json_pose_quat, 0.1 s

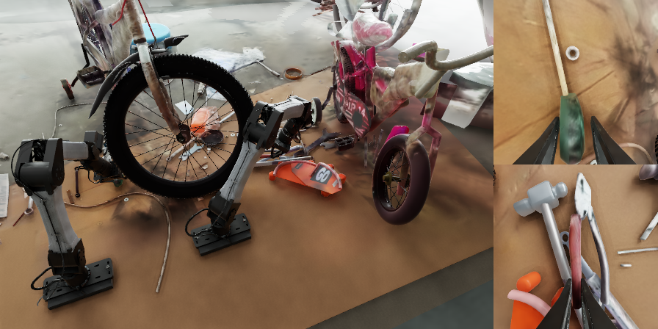R 240 -540 48, 10 40 -91, 81 -56 -15, 15. L 373 62 15, 21 -34 -91, -32 -91 27, 45. Camera -598 -82 989, 64 -26 -73, -37 -93 0
{"right": {"position": [0.240, -0.540, 0.048], "rotation": [0.159, -0.873, -0.441, -0.139], "gripper": 0.015}, "left": {"position": [0.373, 0.062, 0.015], "rotation": [0.159, 0.968, -0.141, 0.133], "gripper": 0.045}}

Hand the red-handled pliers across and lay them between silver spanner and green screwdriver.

{"right": {"position": [0.149, -0.546, 0.109], "rotation": [0.149, -0.908, -0.384, -0.078], "gripper": 0.000}, "left": {"position": [0.359, 0.069, 0.040], "rotation": [0.193, 0.954, -0.169, 0.153], "gripper": 0.046}}
